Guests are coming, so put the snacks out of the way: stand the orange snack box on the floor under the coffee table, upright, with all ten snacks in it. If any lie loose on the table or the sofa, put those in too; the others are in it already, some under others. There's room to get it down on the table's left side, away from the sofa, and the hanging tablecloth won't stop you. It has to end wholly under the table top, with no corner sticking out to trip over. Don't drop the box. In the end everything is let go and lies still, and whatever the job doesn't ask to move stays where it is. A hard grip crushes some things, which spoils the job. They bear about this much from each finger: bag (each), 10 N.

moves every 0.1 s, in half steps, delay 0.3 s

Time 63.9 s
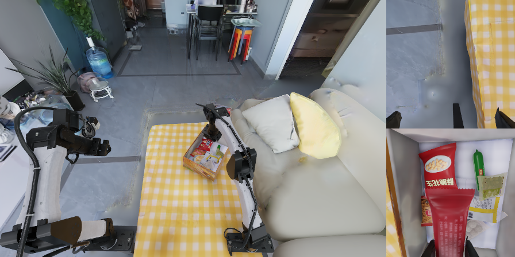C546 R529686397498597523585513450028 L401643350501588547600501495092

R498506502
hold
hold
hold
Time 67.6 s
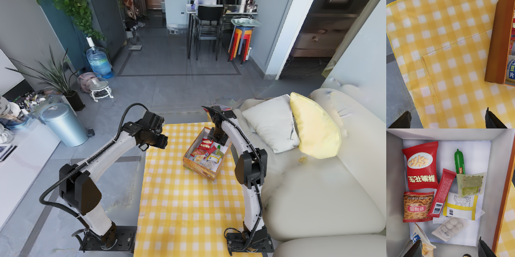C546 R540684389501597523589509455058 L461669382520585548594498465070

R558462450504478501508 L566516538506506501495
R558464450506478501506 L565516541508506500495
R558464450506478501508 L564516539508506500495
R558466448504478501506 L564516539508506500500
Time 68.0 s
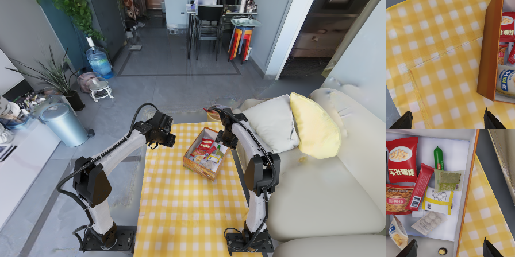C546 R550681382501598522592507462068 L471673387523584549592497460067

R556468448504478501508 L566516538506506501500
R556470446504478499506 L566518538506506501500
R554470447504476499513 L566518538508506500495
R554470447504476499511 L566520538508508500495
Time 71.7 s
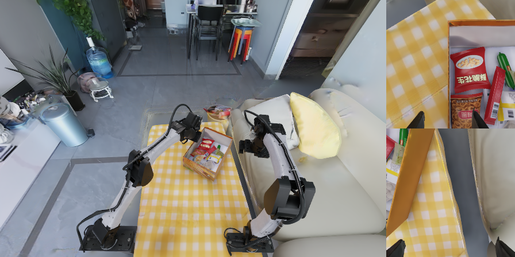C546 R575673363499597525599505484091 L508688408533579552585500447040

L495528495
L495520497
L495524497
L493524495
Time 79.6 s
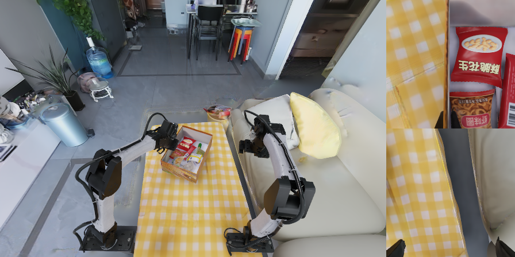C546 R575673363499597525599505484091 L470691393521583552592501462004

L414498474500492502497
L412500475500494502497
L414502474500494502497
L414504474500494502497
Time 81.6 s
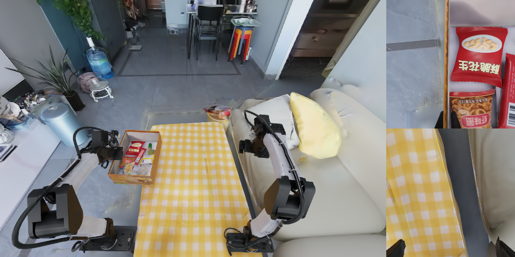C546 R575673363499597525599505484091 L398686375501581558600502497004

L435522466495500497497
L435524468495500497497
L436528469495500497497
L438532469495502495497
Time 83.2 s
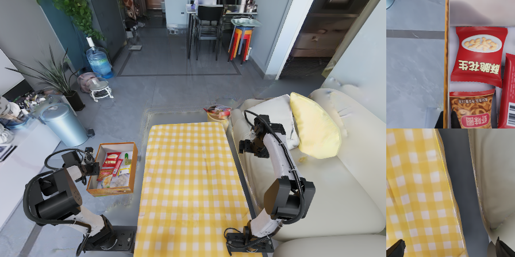C546 R575673363499597525599505484091 L364713367490579560599505510004

L533628472487506487497
L534628470487506487497
L534626470487504487497
L536626467487504487497
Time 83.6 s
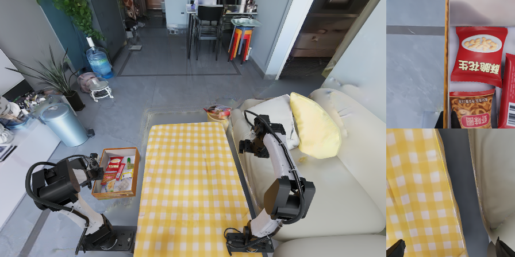C546 R575673363499597525599505484091 L364727368490579561599505510004

L535628465487504487497
L537626463487504487497
L541624462487504487497
L540620466487504487497
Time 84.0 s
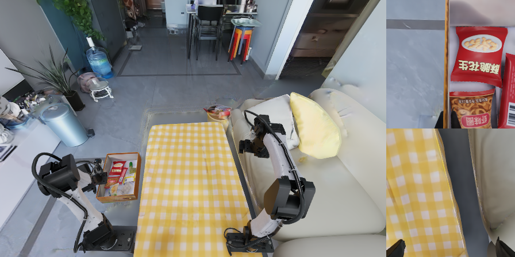C546 R575673363499597525599505484091 L364742368490579561599505510004

L539612473489504488497
L541610481491504490497
L542608484492504492497
L541604481491502490497
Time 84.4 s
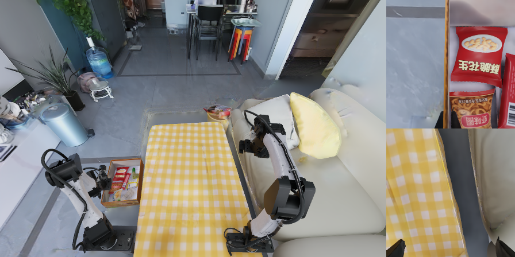C546 R575673363499597525599505484091 L366758365492580559599504509004

L547606473490502490497
L551606472490500490497
L553598472488500492497
L563596469488500491497
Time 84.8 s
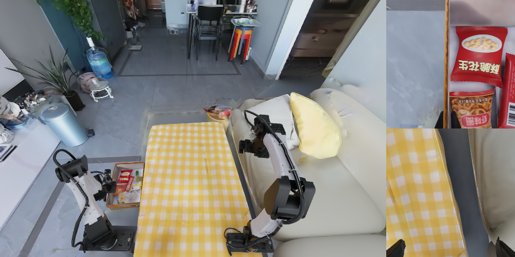C546 R575673363499597525599505484091 L368770367492579560600503508004

L567594468488500492497
L560584468488498492497
L572576463488498492497
L582570463488498492497
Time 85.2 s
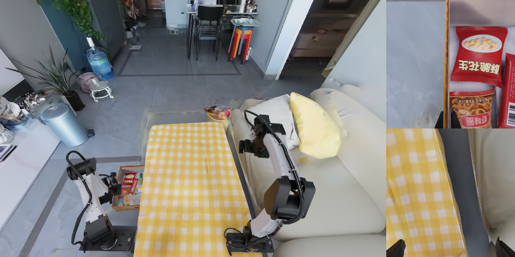C546 R575673363499597525599505484091 L374782369493579561600503507004

L570558464488496494497
L577550460486496493497
L579544460487494495497
L563538461487494497497
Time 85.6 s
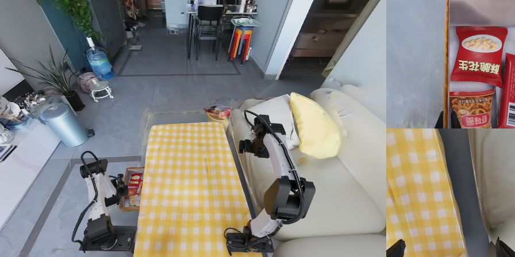C546 R575673363499597525599505484091 L384789370495579561600502505004

L568540458487494497497
L566540456487492499497
L551536456487492499497
L548540456487492499497
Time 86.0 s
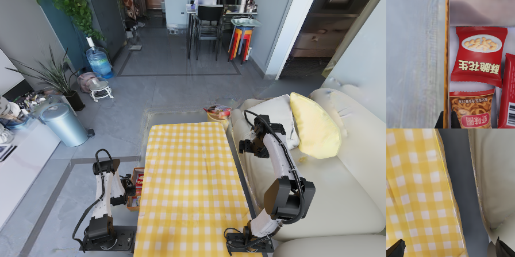C546 R575673363499597525599505484091 L395791371497580560600501504004

L537544457488492501497
L531546458488490503497
L520542454488492503497
L506544454488492503497
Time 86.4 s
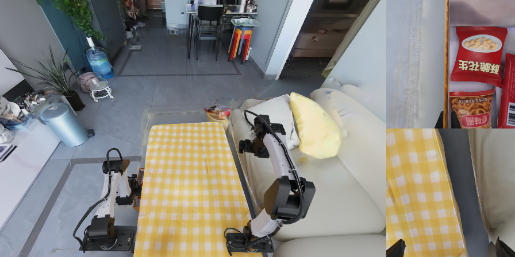C546 R575673363499597525599505484091 L405792372497580560600500505004

L495550452488492503497
L495550452489494505497
L497546451489496505497
L498542453489498505497
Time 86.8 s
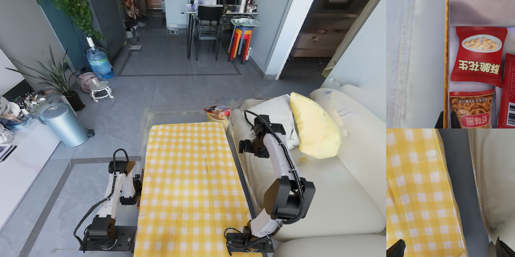C546 R575673363499597525599505484091 L408795372497580560600499506004

L496542456489498505497
L496544456489498505497
L496544454489498505497
L497540449489498505497
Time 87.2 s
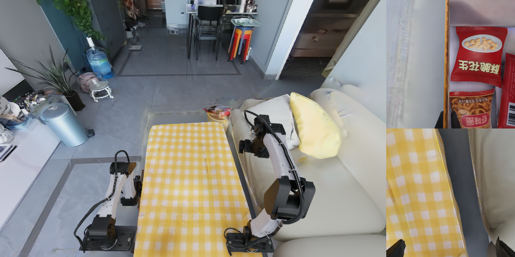C546 R575673363499597525599505484091 L408798372496580560600499507004

L497534449488498503497
L497530451488498503497
L498528453489498505497
L498528455489498505497
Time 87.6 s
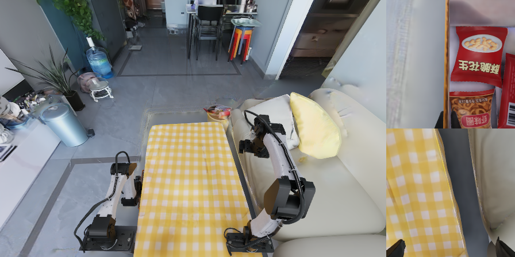C546 R575673363499597525599505484091 L408800372496580560600499507004

L496528454489498505497
L497524460490500502497
L495514470493500504497
L497512476495502503497
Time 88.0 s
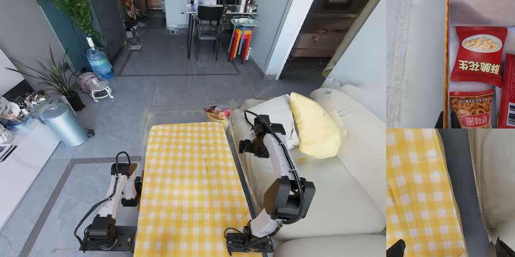C546 R575673363499597525599505484091 L408802370496581559600500508004

L497510478495502503497
L498510480495502503497
L496510482495502503497
L498510484495502503497
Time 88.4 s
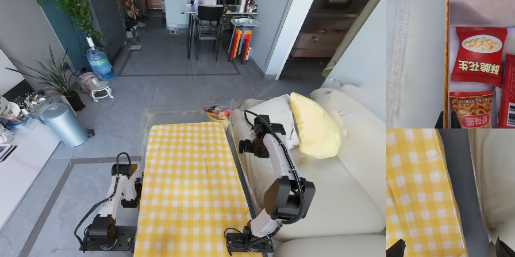C546 R575673363499597525599505484091 L408802369496581559600499508004

L498510484
L498508484
L498508484
L498508484
L499508486
L499508486
L499508486
L499508486
L499508486
L499508486
L499508486
L499510488
L498512492
L498512492496500501537
L498512492496500501537
L500504500498500500522
L505496515
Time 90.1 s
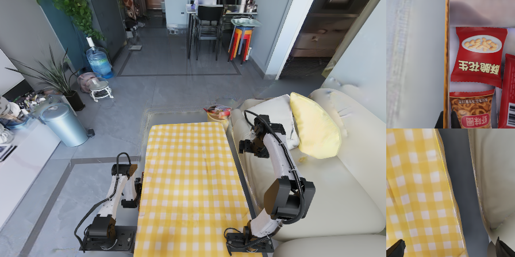C546 R575673363499597525599505484091 L408803368496581558600500508018

L505496515
L506494517
L513492511495500489500
L519488512487502480500
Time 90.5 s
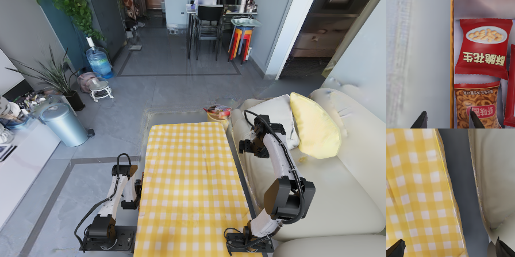C546 R575673363499597525599505484091 L407804366493582557600503508039

L528480514481502469517
L532468525481500461517
L536456543486500456508
L539446563494500454500
L549446571500502453500
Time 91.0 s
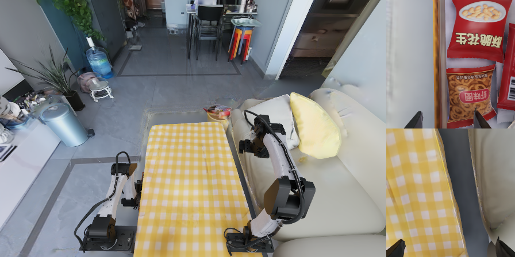C546 R575673363499597525599505484091 L411807359504592539600494505056

L557448579505504450500
L563450578507506447500
L575448579507508441500
L582446580509510439500
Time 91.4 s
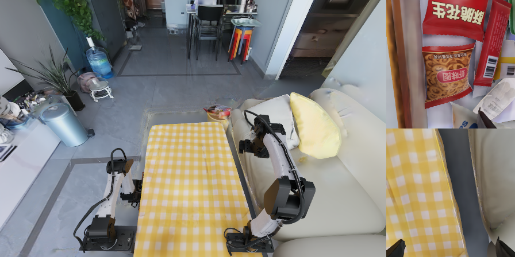C546 R575673363499597525599505484091 L417806358522595524597475508056

L583446578511510438500
L581448570508510437500
L583454557504512438500
L582460543500512438500
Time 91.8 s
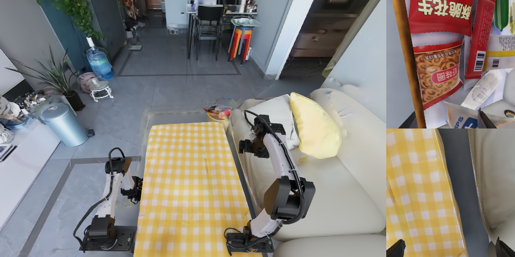C546 R575673363499597525599505484091 L426804362545587518588453508056

L580462537500512438500
L564464531503510452500
L560462529504508456500
L556462528505508460500
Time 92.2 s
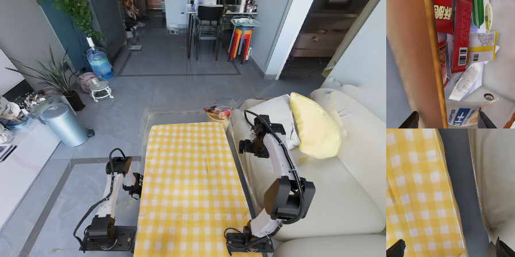C546 R575673363499597525599505484091 L435802366567573512573432508056

L554464529503508460500
L547466528504508464500
L537468527506506472500
L532470525507506476500
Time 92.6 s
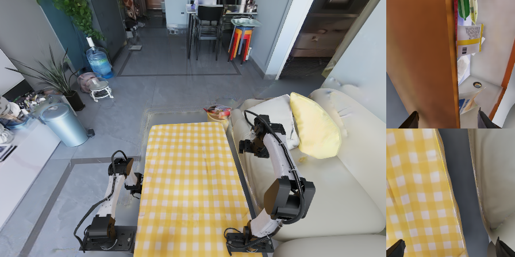C546 R575673363499597525599505484091 L441801367578562509561421508056

L532470525505506476500
L535472527505506476500
L535472527505506476500
L530474524506504480500
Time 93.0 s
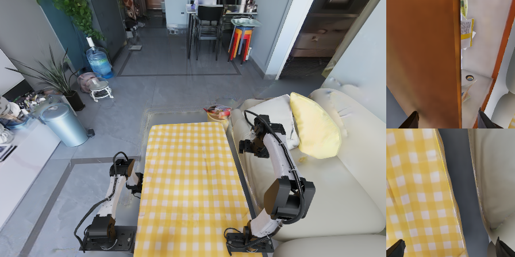C546 R575673363499597525599505484091 L445800367584554507553416508056

L524476523507504484500
L517476523508502488500
L514478524508502490500
L514478524508502492500
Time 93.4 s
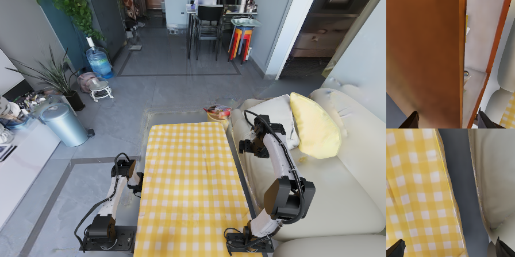C546 R575673363499597525599505484091 L447799367587548505548413509056

L514478524508502492500
L511480522508502492500
L506484519507502494500
L502488518505500497500
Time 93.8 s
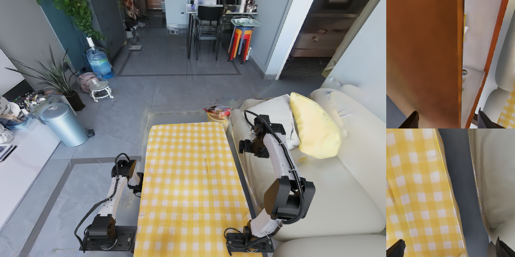C546 R575673363499597525599505484091 L449799368588547505546412509056

L499492515
L498494511
L498496509
L497496507
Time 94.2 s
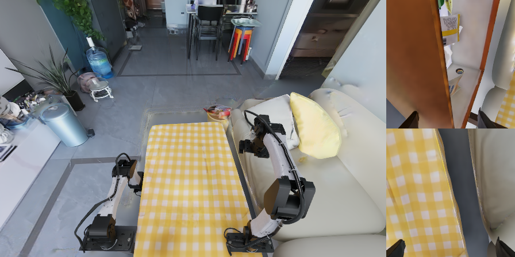C546 R575673363499597525599505484091 L450797369590544505544410507056

L497496507
L497496507
L497498507
L497498507
L497498507
L497498507
L497498507
L497498507
L497498505
L499498506
L499498504
L486494522
L473492537502500502500
L467490553508502500500
L459492556511500502500
L462498552508500500500
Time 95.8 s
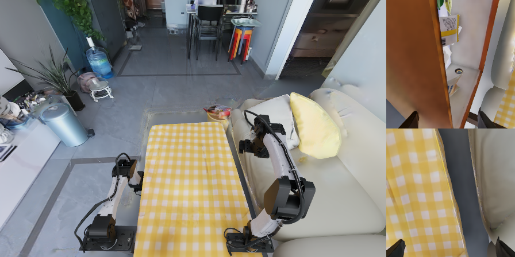C546 R575673363499597525599505484091 L449796371590544504544410509056

L468508540
L471518535
L472534521
L481546488492502500500
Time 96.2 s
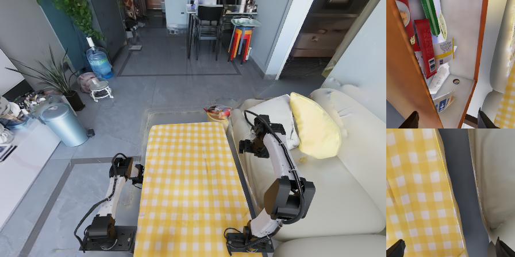C546 R575673363499597525599505484091 L444791387589544507544410503056

L501550475491500498500
L517548474489500498500
L528548469485500499500
L533546464483500498500
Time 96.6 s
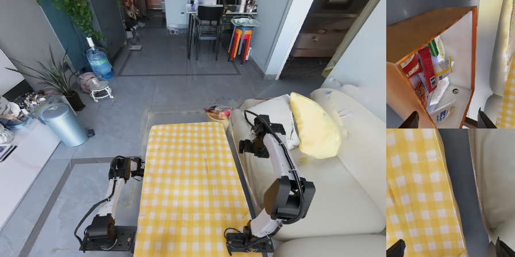C546 R575673363499597525599505484091 L440790396589544508545411499056

L540546458483500498500
L536546453483502498500
L535548445479502499500
L532550442479502499500
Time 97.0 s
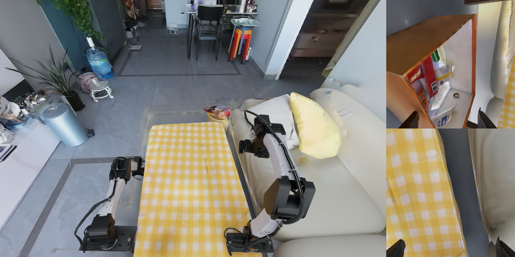C546 R575673363499597525599505484091 L442790400589544511545411497056

L534550441479502499500
L537550438477502499500
L537552436475502499500
L532552433475502499500
